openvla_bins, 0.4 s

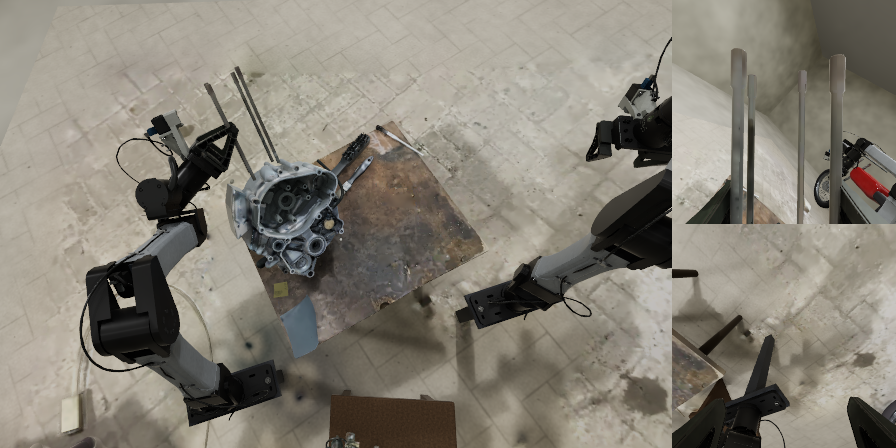R 551 -128 698, 5 32 94, 98 15 -10, 88. L -207 -185 696, 66 -75 -6, 32 36 -88, 68. Camera 865, -7 -33 -94

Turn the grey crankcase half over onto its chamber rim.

128 128 128 128 128 128 245 157 142 102 151 114 145 76
